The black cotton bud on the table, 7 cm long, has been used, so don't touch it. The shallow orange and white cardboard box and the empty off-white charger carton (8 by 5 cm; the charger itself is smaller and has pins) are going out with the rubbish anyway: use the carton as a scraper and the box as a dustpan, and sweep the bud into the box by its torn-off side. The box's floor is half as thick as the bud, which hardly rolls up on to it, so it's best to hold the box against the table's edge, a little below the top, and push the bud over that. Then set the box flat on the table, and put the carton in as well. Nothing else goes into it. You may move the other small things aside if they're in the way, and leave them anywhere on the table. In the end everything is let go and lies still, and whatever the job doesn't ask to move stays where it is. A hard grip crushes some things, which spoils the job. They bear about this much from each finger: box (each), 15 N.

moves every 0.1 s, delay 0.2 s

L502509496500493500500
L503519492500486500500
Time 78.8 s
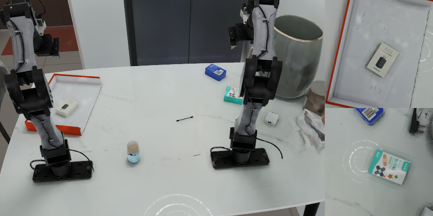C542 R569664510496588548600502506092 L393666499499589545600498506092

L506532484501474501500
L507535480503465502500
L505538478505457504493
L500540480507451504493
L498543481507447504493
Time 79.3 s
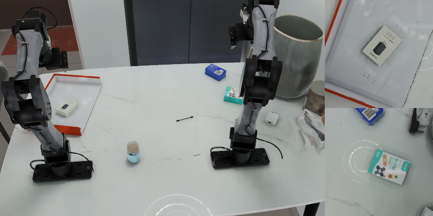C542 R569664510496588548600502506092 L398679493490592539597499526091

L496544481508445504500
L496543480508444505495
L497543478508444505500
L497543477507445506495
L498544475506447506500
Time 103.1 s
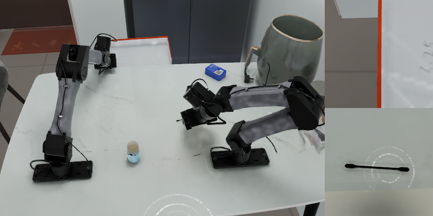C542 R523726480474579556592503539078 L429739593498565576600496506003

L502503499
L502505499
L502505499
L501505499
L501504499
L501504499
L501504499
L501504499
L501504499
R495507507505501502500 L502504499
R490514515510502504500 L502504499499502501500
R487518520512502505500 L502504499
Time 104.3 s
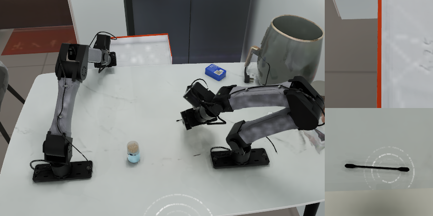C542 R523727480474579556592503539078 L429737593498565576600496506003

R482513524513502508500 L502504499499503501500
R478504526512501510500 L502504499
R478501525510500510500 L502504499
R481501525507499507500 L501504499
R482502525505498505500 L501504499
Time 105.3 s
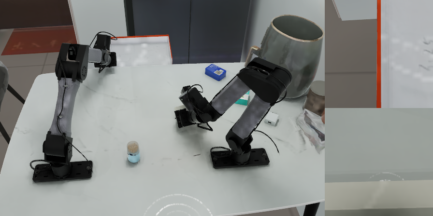C542 R517737498476567570595501532078 L429737593498565576600498504003

R474509537499494501500 L501503499
R500500500500500500500 L500500500500500500500
R500500500
R507501487
R502502493
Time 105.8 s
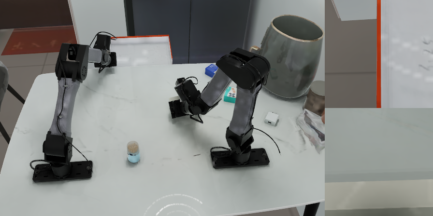C542 R513737510476564573595501530078 L429737593499564576600498504003

R499502496
R499502496
R499502496
R499502496
R501492491
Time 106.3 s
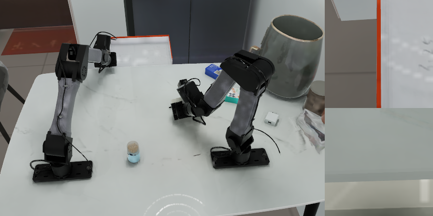C542 R515737508476565573595501530078 L429737593499564576600498504003

R502482486
R506474481496498498500
R509470480495498497500
R513478478488495493500
R513484476482492491500
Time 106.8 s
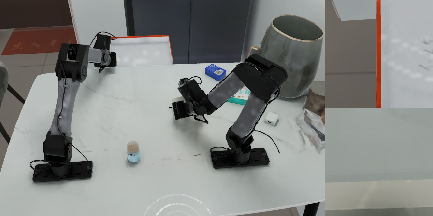C542 R516732504475566571595501532078 L429737593499564576600498504003

R515491472475488488500
R519497467470484485500
R522500460465481484500
R522500455462479483500
R519507457464481485500
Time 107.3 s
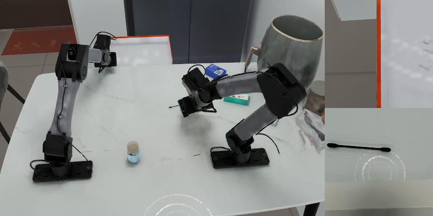C542 R523726495480583552592497539078 L429737593499564576600498504003

R516516461466484485500
R512523468472489488500
R506522478478493491500
R500516489487495497500
R496512496493497501500
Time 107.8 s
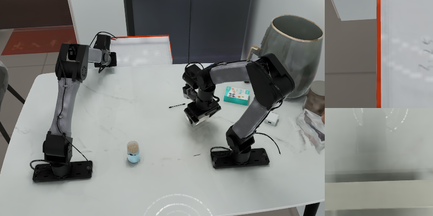C542 R531733483496599513584496554078 L429737593499564576600498504003

R494505500496498503500
R494503501497499503500
R494503501498499503500
R494501501498499504500
R494501501498499504500
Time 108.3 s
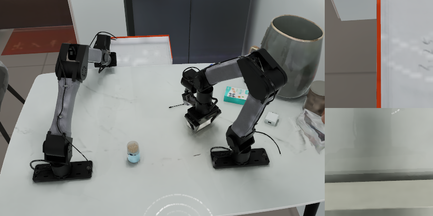C542 R532737480500600506583497556078 L429737593499564576600498504003

R494501500498499503500
R495501500498499503500
R496500501
R497499502
R498499502
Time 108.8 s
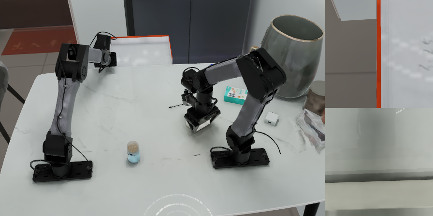C542 R531737480498600504582500557078 L429737593499564576600498504003

R499499502
R499498502
R499498502
R499498502
R499498502
R499498502
R499499501
hold
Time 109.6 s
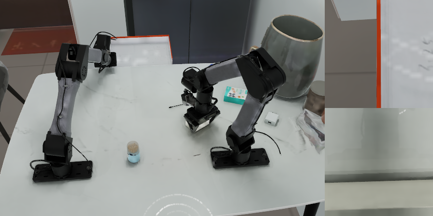C542 R531737480497600503582501557078 L429737593499564576600498504003

hold
hold
R500499500500500500515
R500498500500500499515
R499496501496500496509
R499494502490500492500
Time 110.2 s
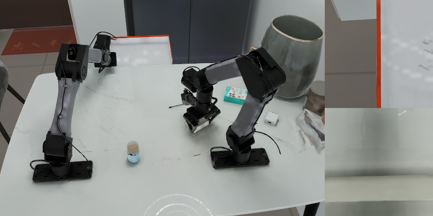C542 R530737481496600504582501557087 L429737593499564576600498504003

R501497501485500489500
R504500496482500487500
R507503490481500486500
R509503488481500486500
R510501487486500489500
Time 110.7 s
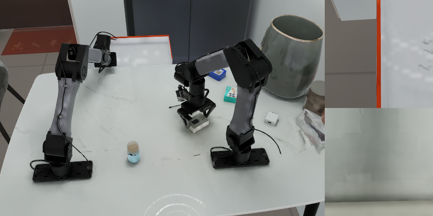C542 R527736486504600493582501557091 L429737593499564576600498504003

R511499486490500492500
R511498485493500495500
R510498487494500496500
R509498488495500496500
R509498489495500496500
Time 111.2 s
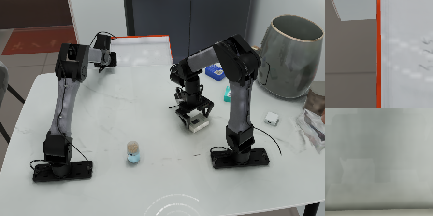C542 R527737485511598484582500557091 L429737593499564576600498504003

R508499490496500497500
R505499493497500498500
R504500495
R502501497
R501501498
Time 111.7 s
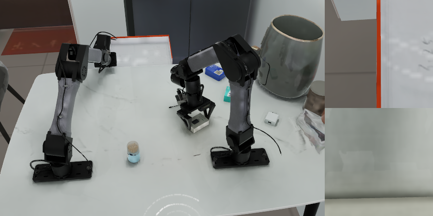C542 R529736483514597480582500557091 L429737593499564576600498504003

hold
hold
R501501499
hold
hold
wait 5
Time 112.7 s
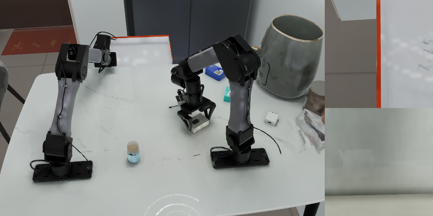C542 R529736483514597479582500557091 L429737593499564576600498504003

R500502500499500499500
R501503499
R501503499499500499485
R501503499499500499485
R500503499499500499491
R500503500
R500502500
hold
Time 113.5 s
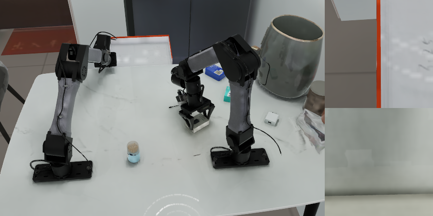C542 R530737482514597479582500557078 L429737593499564576600498504003

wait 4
R499489502504501502500
R498477503508502505500
R495466506516504509500
R492457509522505512500
R490462511526507514500
R489472512526507514500
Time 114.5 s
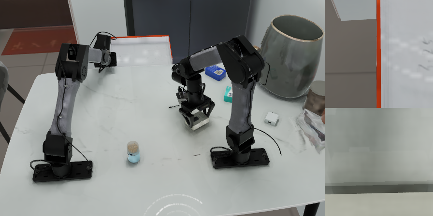C542 R529732484510598486583500556078 L429737593499564576600498504003

R487481516528507514500
R483481523531508516500
R479480529534508517500
R477479532535509519500
R476481534536509519500
